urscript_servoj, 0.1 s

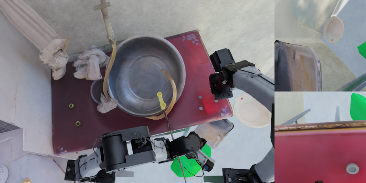R joints 18 105 67 -42 2 99, 344 -201 40, 17 2 -98, -97 -15 -17, 0. L joints -74 129 51 38 -5 66, 145 -152 -47, 30 -71 -64, -54 43 -73, 9. Camera -5 -1 855, 39 15 -91, 6 -99 -14
servoj([0.3222, 1.8402, 1.1729, -0.7324, 0.0315, 1.7358]) # right
rq_move(255) # right
servoj([-1.2998, 2.2507, 0.8939, 0.6636, -0.0943, 1.1533]) # left
rq_move(231) # left

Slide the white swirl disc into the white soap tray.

servoj([0.3227, 1.8411, 1.1729, -0.7324, 0.0320, 1.7359]) # right
servoj([-1.2992, 2.2521, 0.8949, 0.6636, -0.0943, 1.1504]) # left
rq_move(255) # left
